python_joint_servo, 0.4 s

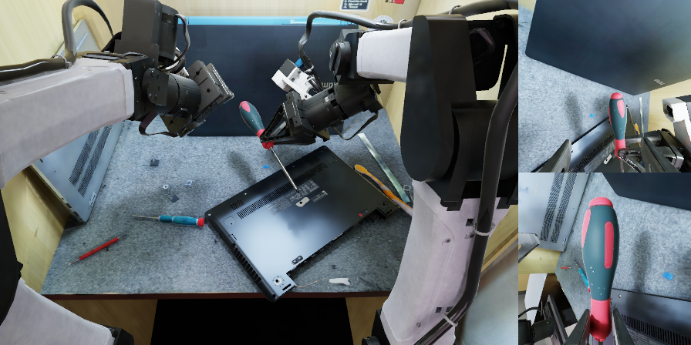R joints 2 110 79 -50 -50 -15, 375 -38 123, 8 77 -63, 40 -61 -69, 18. L joints -11 84 59 -18 15 -42, 395 58 180, 64 -39 -66, 18 -76 63, 62. Camera -91 -4 574, 65 -2 -76, -2 -100 1
right.servo_j([0.035, 1.918, 1.370, -0.865, -0.865, -0.261])
right.gripper.move(0.018)
left.servo_j([-0.197, 1.465, 1.024, -0.318, 0.269, -0.739])
left.gripper.move(0.062)

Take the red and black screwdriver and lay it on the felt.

right.servo_j([0.059, 1.936, 1.382, -0.834, -0.972, -0.228])
right.gripper.move(0.000)
left.servo_j([-0.203, 1.483, 1.005, -0.274, 0.285, -0.771])
